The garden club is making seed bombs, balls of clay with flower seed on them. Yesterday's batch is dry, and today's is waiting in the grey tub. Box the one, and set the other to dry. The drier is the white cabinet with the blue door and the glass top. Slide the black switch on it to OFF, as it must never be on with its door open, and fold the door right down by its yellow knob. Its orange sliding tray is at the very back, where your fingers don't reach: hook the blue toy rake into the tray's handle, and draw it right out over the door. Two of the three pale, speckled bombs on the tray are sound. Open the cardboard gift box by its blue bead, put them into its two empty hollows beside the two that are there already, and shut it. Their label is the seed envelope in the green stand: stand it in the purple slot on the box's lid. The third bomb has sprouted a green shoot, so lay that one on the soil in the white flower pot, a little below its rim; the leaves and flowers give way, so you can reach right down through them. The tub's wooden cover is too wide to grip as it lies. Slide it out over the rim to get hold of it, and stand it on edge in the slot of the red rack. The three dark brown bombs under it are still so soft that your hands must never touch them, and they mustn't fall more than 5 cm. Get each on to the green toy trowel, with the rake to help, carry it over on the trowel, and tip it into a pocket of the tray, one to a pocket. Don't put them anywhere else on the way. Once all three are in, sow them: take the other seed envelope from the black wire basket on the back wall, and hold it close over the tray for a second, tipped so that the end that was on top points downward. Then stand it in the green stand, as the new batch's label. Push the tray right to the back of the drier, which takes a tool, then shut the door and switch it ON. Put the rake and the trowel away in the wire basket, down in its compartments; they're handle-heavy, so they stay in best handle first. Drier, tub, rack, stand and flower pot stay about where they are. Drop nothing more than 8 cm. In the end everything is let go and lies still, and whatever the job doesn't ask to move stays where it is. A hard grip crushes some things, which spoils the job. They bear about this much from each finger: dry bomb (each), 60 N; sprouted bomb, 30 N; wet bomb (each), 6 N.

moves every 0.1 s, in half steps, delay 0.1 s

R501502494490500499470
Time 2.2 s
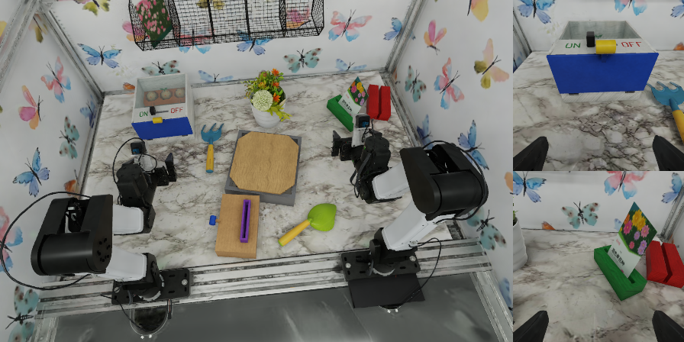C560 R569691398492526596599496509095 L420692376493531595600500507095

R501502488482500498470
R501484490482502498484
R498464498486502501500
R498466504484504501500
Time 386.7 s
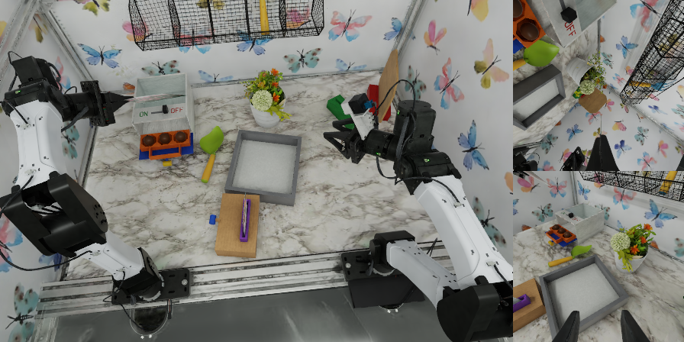C560 R542650367427535559563501577039 L419643387561549562491427567000

L498544496445486441500
L498544500445484439500
L498546504443482438500
L495548508445480439500
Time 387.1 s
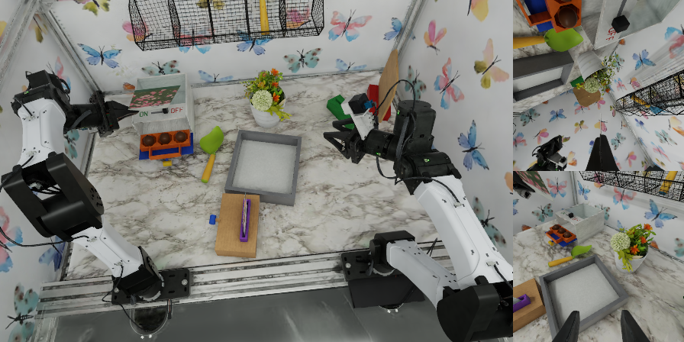C560 R542650367427535559563501577039 L418656387569551552470455584000

L493550513445480441500
L490556519455482448500
L490564525462484454500
L491554527479488468500
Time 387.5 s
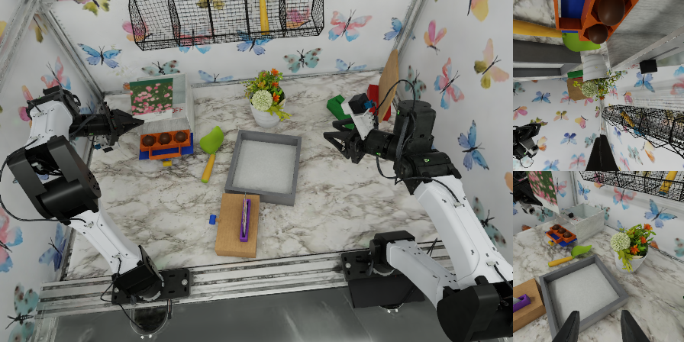C560 R542650367427535559563501577039 L417669390576548545455488589000

L494546526492492477500
L496538526499496484500
L498536526503498486500
L502538520499498486500
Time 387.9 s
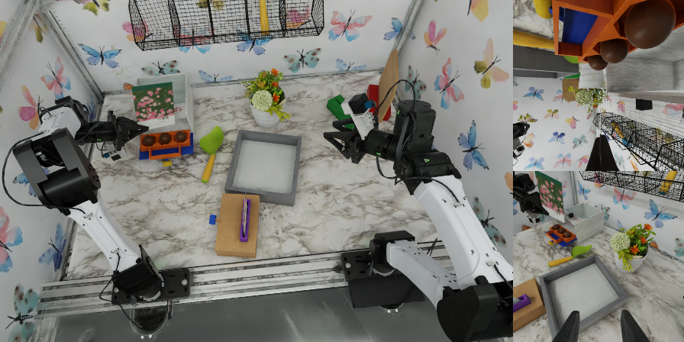C560 R542650367427535559563501577039 L415680393577546544452497588000

L505540514498498484500
L505522509497498486500
L507502507499500486500
L508486503501500488500
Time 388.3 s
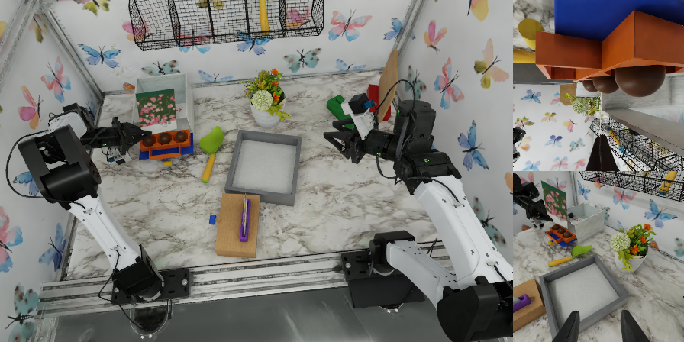C560 R542650367427535559563501577039 L414689395577546544451499587000

L508482503501500488500
L506482503501500488500
L508482503501500488500
L508482503501500488500
L508482503501500488500
L506482501499498486500
L506482501499498486500
L506484501499500488500
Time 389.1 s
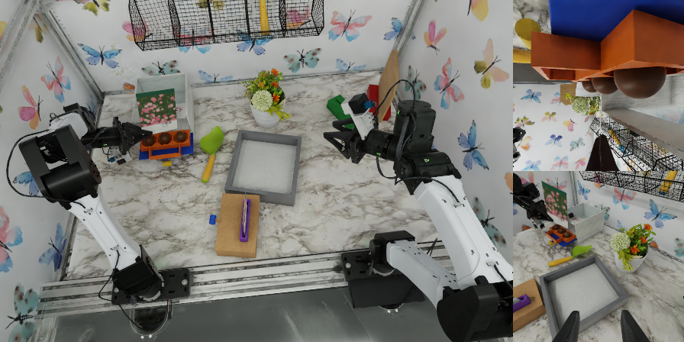C560 R542650367427535559563501577039 L415688395578545544451499587000

L504486500499500490500
L504486500499500490500
L504486500499500492500
L504486500501500492500
L504486500501500492500
L504486500501500492500
L504486500501500492500
L504486500501500492500
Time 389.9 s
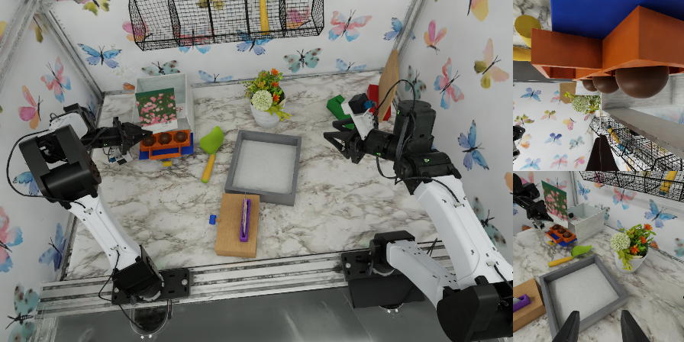C560 R542650367427535559563501577039 L415688395578544544451500587000

L502488500499500492500
L502490500
L500492502
L498496500
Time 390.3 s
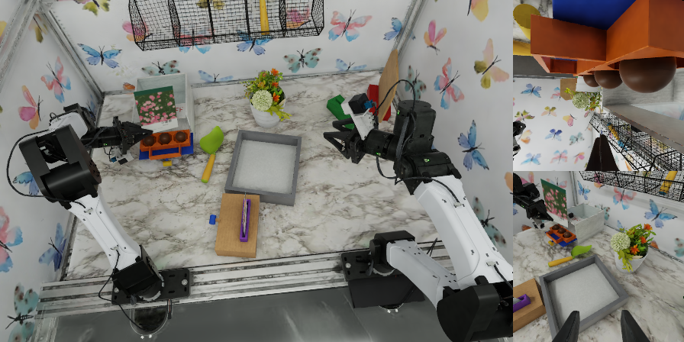C560 R542650367427535559563501577039 L415687395579542544451501587000

hold
hold
hold
hold
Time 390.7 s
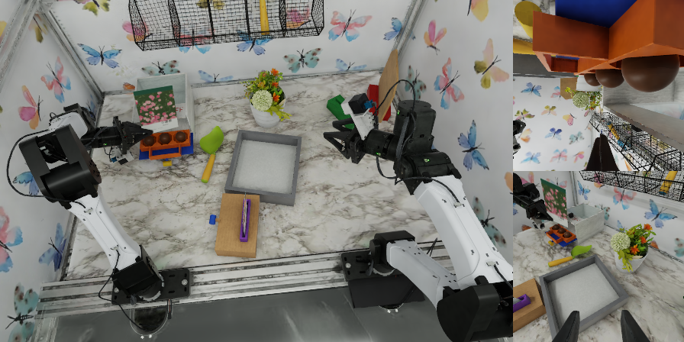C560 R542650367427535559563501577039 L416687395580542544451502587000

hold
hold
hold
hold
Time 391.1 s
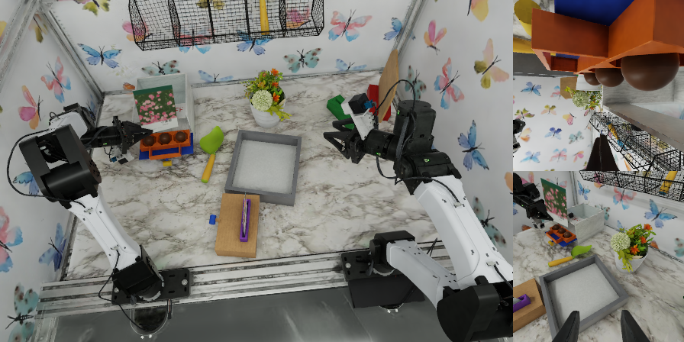C560 R542650367427535559563501577039 L416687395580542544451502587000

hold
hold
hold
hold
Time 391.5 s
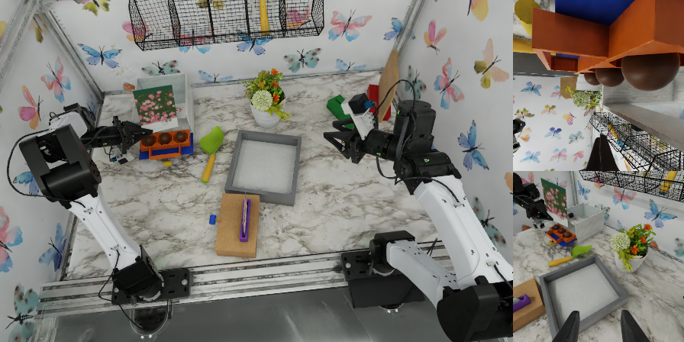C560 R542650367427535559563501577039 L416687395580542544451502587000

hold
hold
R496500500500500502511 L509456473498502500500
R492498499502500502511 L515412443496504498500
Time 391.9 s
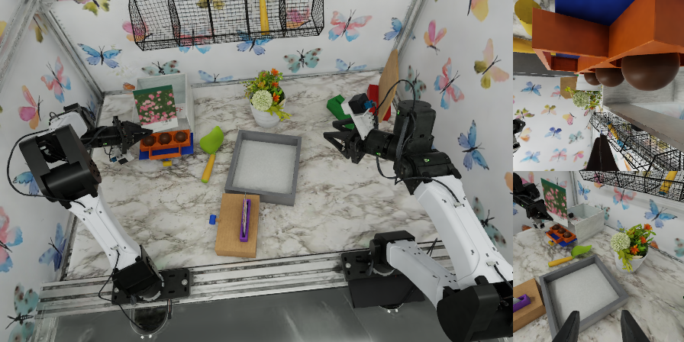C560 R542650367427535559563501578041 L416687395580542543451503587000

R488498497502500502505 L528378436517514510500
R488500497502500504500 L532350441542522522500
R490504497 L542368460561530532500
R492508497500502504500 L551404473569536535500
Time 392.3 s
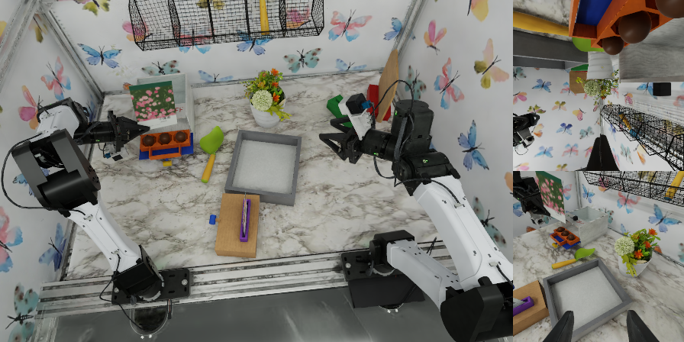C560 R539648366425533558561500579049 L419672389581542542457493590000

R492514497 L558438479569540535500
R492516497498502502500 L564452484569542537500
R492514497 L562452484571542535500
R492514497500502502500 L560448481573540535500
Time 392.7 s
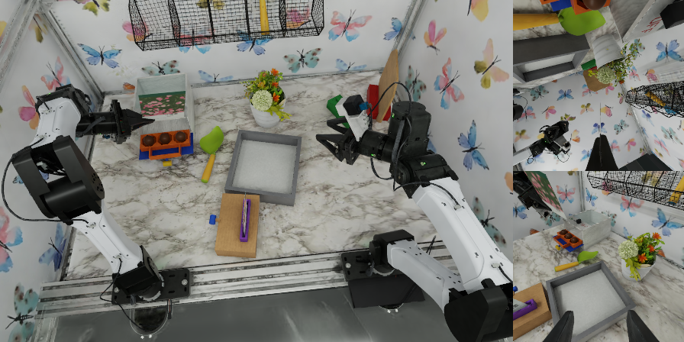C560 R537648365424531557560500580049 L427662387582541539479459589000

R492514497 L558450483575540535500
R492516497500504504500 L558454483577540535500
R492514499 L558460485577540533500
R492512499500504504500 L557464487579540534500
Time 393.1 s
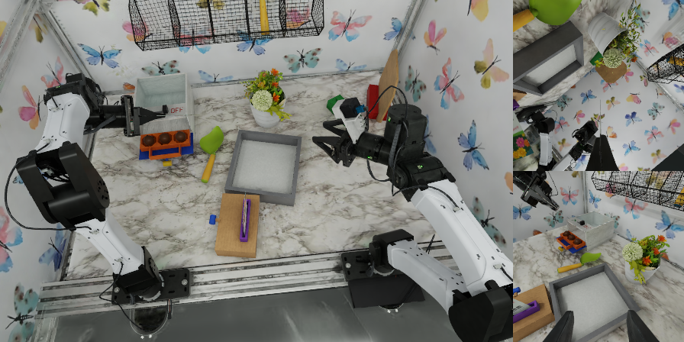C560 R535648364422529556558500581049 L437656385584541534504432573000

R492510499 L555464487579540532500
R492512499500502502500 L555464489581540532500
R492512499 L555464489584540530500
R494514499500504502500 L555466489586538530500
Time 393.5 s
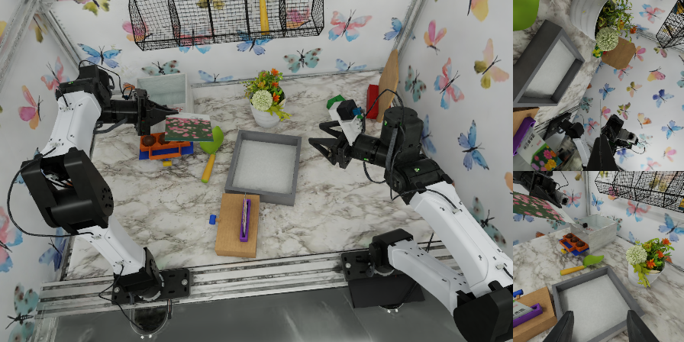C560 R532648363421528555557500582049 L447652384586540530525414544000

R492514499500504504500 L555468489586538528500
R494514499 L555468491588538528500
R492512499500504504500 L553468493590538526500
R492510499 L553472493590536526500
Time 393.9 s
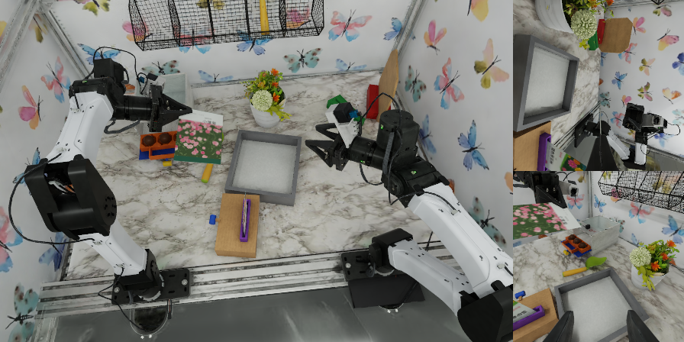C560 R530649362420526554556500583049 L457648382589539525539408505000

R492512499500502502500 L553474493590536524500
R494512499 L553472495592536523500
R494512499500502502500 L553472497594536521500
R492514499 L553474497595534519500
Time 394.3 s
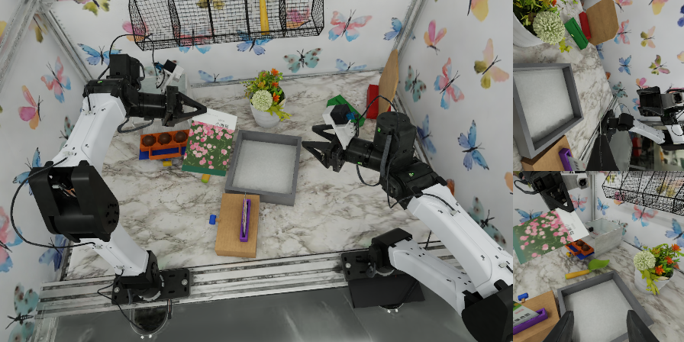C560 R528648361419525553555500584049 L467645380590537521542417465000

R492514499500504504500 L553476495595534517500
R492514499 L553474495597532515500
R492514501500504504500 L553474497599532513500
R494510501 L553474497599532513500
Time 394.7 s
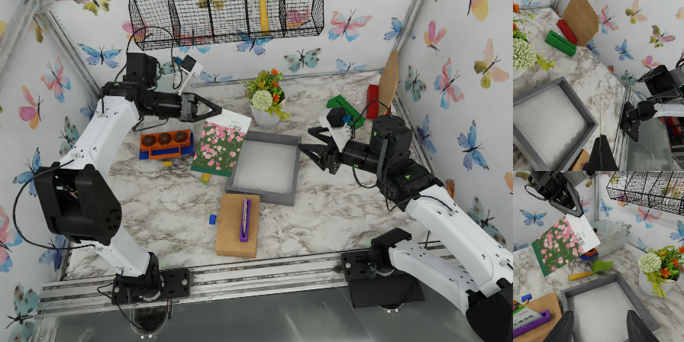C560 R526649360418523552553500585049 L477645378592535516536438430000

R494510501500504504500 L555474497599532511500
R492512499 L555476497600532509500
R492516499498502502500 L553482493588530506500
R492518497 L553486491574526505500
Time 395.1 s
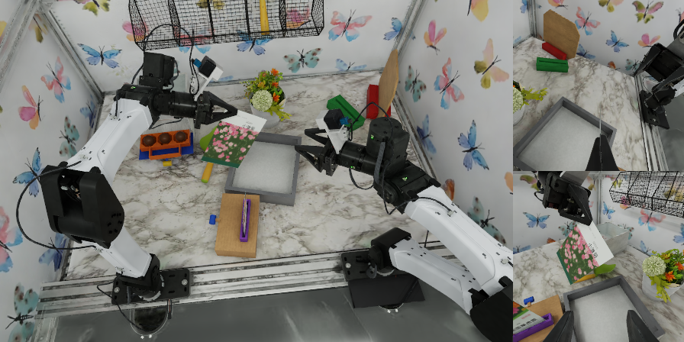C560 R523649359417521551552500585049 L486643376594533511521470407000

R498518502 L534488497554516503500
R500518502 L516492505538506504500
R503514506 L501494512526500502500
R503514506 L497496514522496502500
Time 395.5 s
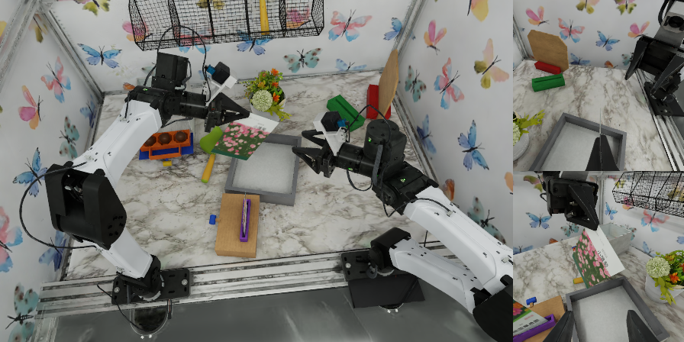C560 R522649358416521550551500586049 L493642374595532506510489401000

R505514507 L497496512518496502500
R506514505 L497496512516496501500
R504514504 L497496512516496501500
R504516504 L497496512514496501500
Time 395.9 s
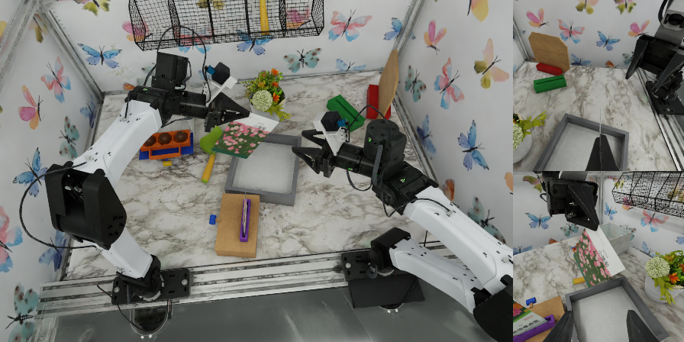C560 R522649358416521550551500586049 L493642374594532506510492401000

R506514505 L497496512514496501500
R506516505 L497496512514496501500
R506516505 L497496512514496501500
R506516505 L497496512514496501500
R506514505 L497496512514496501500
R506516505 L497496510512496501500
R504512504 L495498506508496501500
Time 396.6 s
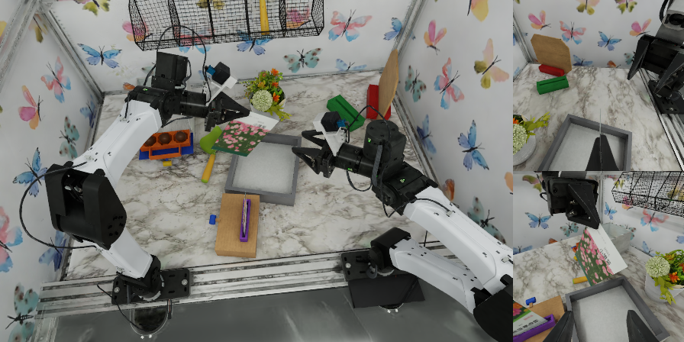C560 R522649358416521550552500586049 L493642375594532508510495401000

R504508504 L496496502506498501500
R504508504 L496494500
R504508504 L496492500
R504508504 L496492500
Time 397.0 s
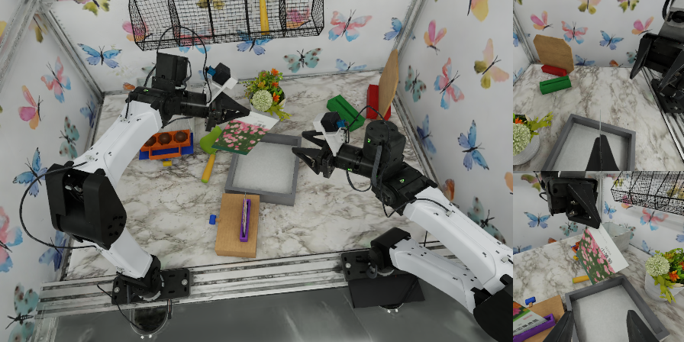C560 R522650358416521551552500585049 L493643375594532509511496401000

R504508504 L496494500
R504508504 L496494500
R504508504 L496492500
R504508502 L496494500
R502506502 L496494500
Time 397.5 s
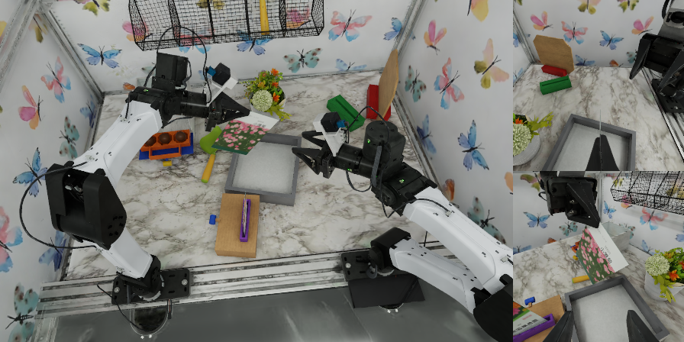C560 R522650358417522551552501585049 L493643375594532509511497401000

L496494500
L496492500
L496492500
R486498497502472498500 L496494500
R473498491502444496500 L498494500
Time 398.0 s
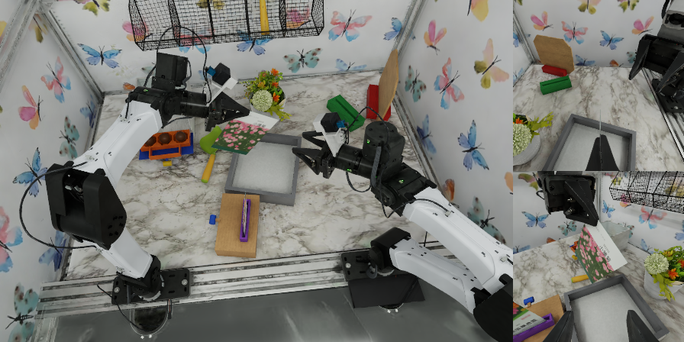C560 R522651358417522551552501585049 L493643375594532509511497401000

R469496507501430494500 L498492500
R466490515499424494500 L498494498
R472482517498426496500 L498494498
R476480518496430498500 L498494498
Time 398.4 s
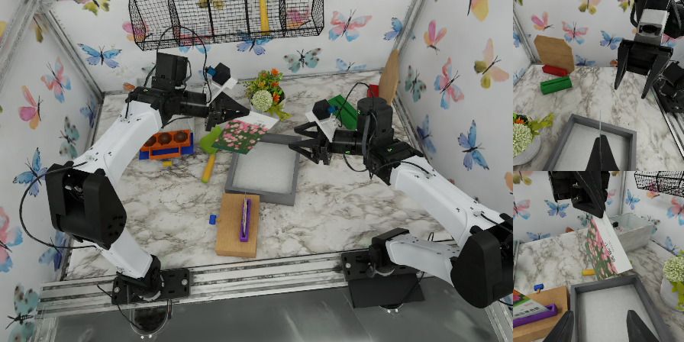C560 R519654366408529528530504595049 L493643375594532509511497401000

R481482514496440500500 L496494498
R485490511494448499500 L496494498
R481492510494458499500 L498494498
R472490517494464499500 L498494498
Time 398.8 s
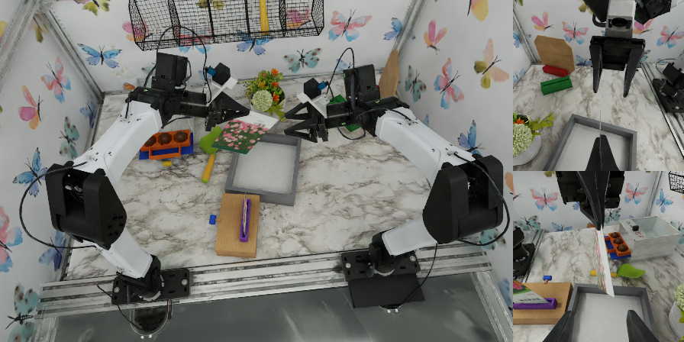C560 R515652375405532504505504600049 L493643375594532509511497401000

R462494515496474502500 L498494498
R455496508496484504500 L498494498
R451500489496490504500 L498494498
R449498489497494506500 L498494498
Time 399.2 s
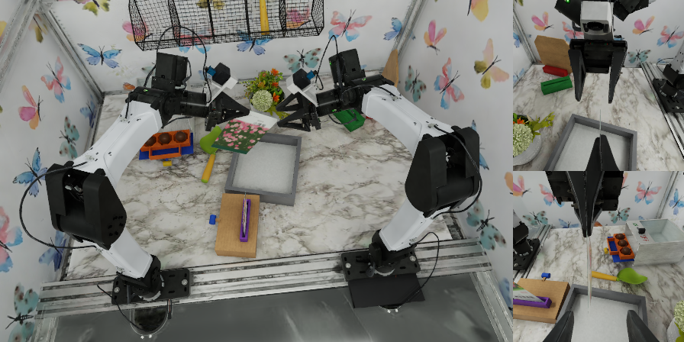C560 R510652380406533495496503600049 L493643376594532509511498401000

R453510488494496503500 L498494498
R457522482490494499500 L498494498
R471520485490496499500 L498496498
R485514493492498499500
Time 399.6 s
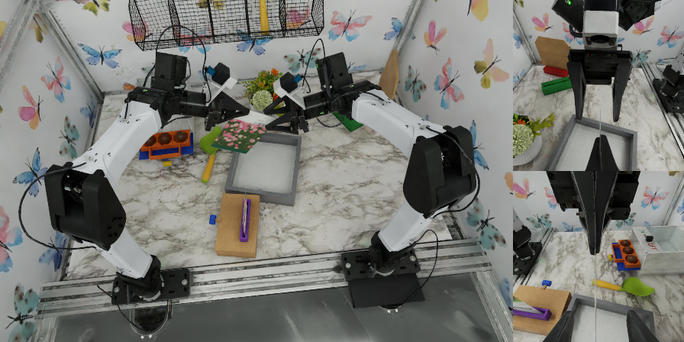C560 R502652377405531492492502600049 L493642375594532510511498401000

R496514498492500499500
R498512496492498499500
R498510496492498499500
R499510494492498497500
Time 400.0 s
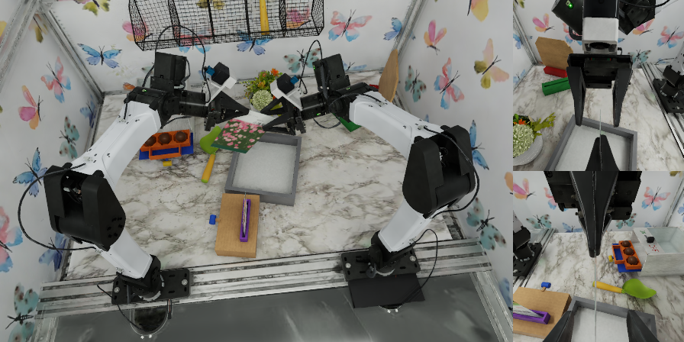C560 R501653377405531492493502600049 L492642375594532510511498401000

R499510494492498497500
R499510494492498497500
R499510494492496499500
R499510492490496499500
R499510492490496499500
R499510492490496499500
R499510492492496499500
R499510492492496499500
R499508492492496499500
